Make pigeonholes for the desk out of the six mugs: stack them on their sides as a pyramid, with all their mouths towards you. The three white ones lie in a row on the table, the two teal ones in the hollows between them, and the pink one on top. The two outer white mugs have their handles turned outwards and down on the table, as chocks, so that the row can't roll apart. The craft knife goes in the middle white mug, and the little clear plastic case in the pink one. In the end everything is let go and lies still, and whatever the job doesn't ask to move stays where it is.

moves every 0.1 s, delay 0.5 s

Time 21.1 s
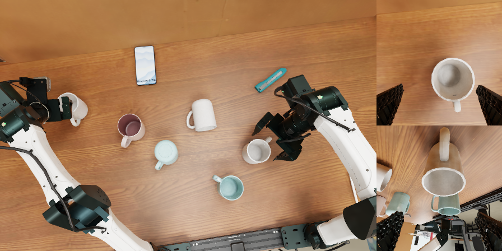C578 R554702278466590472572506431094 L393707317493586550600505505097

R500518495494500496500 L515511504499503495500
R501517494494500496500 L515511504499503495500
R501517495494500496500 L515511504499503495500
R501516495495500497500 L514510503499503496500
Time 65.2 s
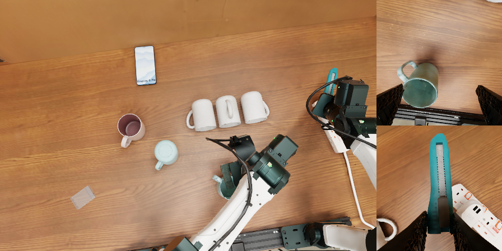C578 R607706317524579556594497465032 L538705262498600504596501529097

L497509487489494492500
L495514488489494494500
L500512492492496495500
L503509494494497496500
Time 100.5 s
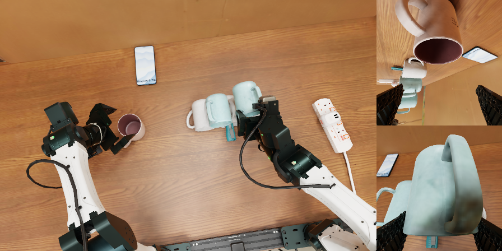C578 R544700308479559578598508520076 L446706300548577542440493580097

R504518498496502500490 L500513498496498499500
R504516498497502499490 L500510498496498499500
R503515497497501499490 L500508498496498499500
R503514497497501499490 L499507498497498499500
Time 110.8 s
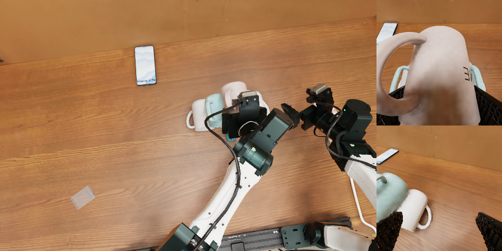C578 R581702319455546577585497552096 L536694310487567573599504514080

L501493501
L501494501
L501495500
L501496500
L500497499
L500497499
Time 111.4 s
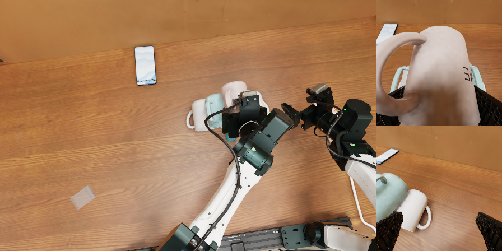C578 R581702319455546577585497552096 L536693310488567574599504514080

L500498499
hold
hold
L500502500
hold
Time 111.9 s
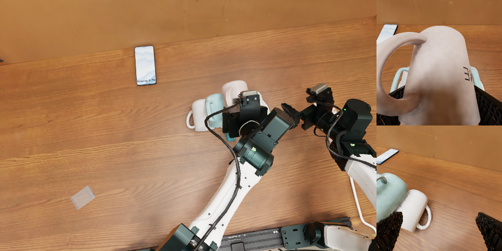C578 R581702319455546577585497552096 L536692310488566574599503514080

L500502500
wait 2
L501502500
L501509499501499499490
L501514499
L498518497500498500490
L495524494498498502490
L496523495
L495523495498498502490
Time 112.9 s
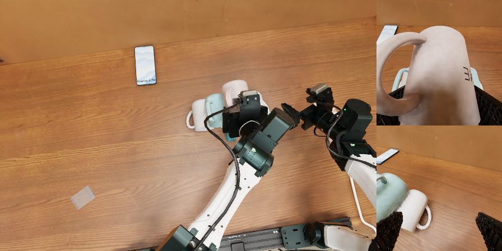C578 R581702319455546577585497552096 L537691311489565575599501514080

L495523494498498502490
L495521494498498502490
L495522494497499503490
L496521495497499503490
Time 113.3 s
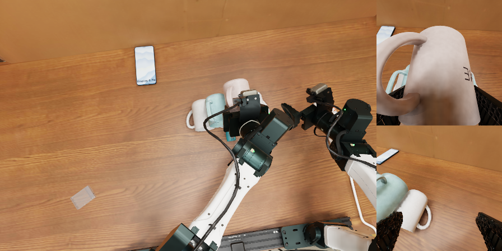C578 R581702319455546577585497552096 L537693312490563577599498514080

L496521494497499504490
L496520494497499504490
L495520494497499504490
L496519495497499504490
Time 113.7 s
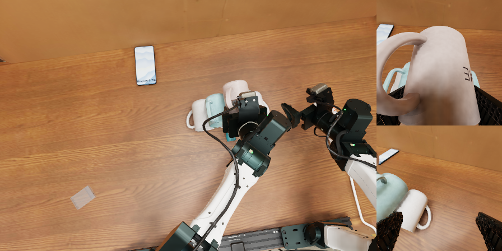C578 R581702319455546577585497552096 L537695312490563577599498514080

L496519495497499504490
L496518495497499504490
L496518495497499504490
L497516495497499503490
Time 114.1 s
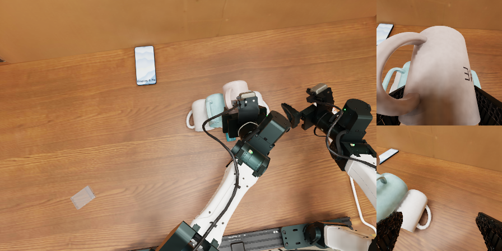C578 R581702319455546577585496552096 L537696312491563577599498514080

L498513497
L499510499
L499508499
L499507500
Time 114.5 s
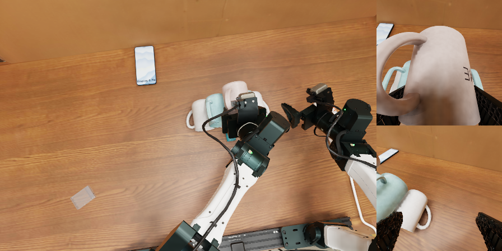C578 R581702319455546577585496552096 L536697311490563577599499514080

L500506500
L500503500
hold
hold
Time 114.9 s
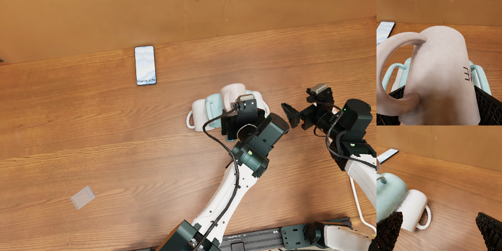C578 R581702319455546577585496552096 L536699310488564576599500515080

hold
L500500500500500500517
L500500500500500500517
L500500500500500500514
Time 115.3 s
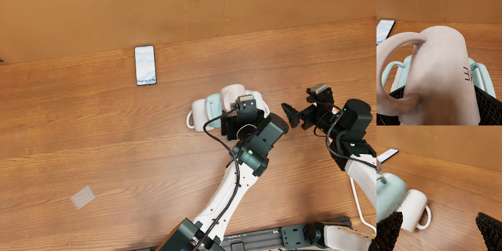C578 R581702319455546577585496552096 L536700310488564576599501515080

hold
hold
hold
hold
hold
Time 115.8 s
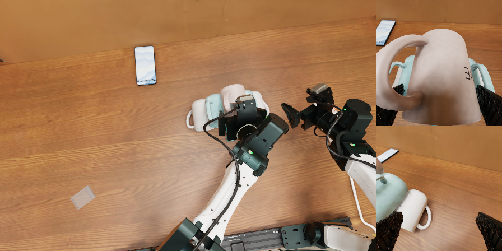C578 R581702319455546577585496552096 L536700310487564576599501515095

L501497499
L500494498
L503489493
L506482488
L509470479
L509457473504500497500
L498449470506496495500
L487449470506493495500
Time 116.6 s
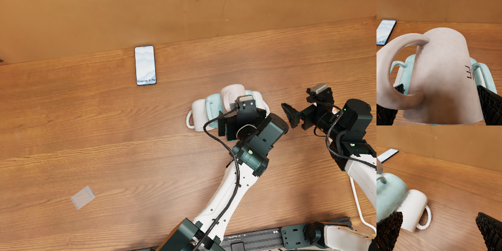C578 R581702319455546577585496552096 L535701309486565575599503516095

L482461477505491496500
L472478481504488497479
L464491483503485498479
L456496482502483499490
